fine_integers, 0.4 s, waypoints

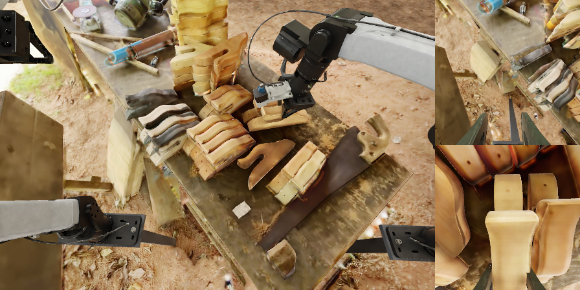R 334 -70 84, -2 14 -99, 97 22 2, 32. L 273 464 307, 48 2 -88, 3 -100 -1, 38. Camera -41 99 556, 47 4 -88, 4 -100 -2
33431,-7039,8362,-18881,-23745,-1563,3182,27325,46392,30686,-30269,-393,-7794,3783

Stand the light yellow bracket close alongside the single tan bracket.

34034,-7234,5942,-19096,-23771,-1043,0,27313,46387,30702,-30269,-393,-7794,3740
